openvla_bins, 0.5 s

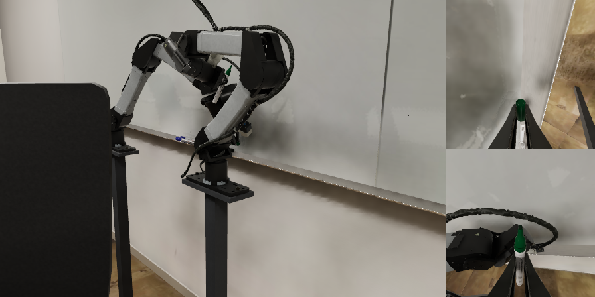R 0 -214 1194, 57 11 82, 71 45 -55, 13. L 44 -27 1386, 44 75 49, -61 65 -45, 14. Camera 330, 0 -98 -22

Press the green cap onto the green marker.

88 142 152 145 111 142 0 135 116 100 74 136 145 0
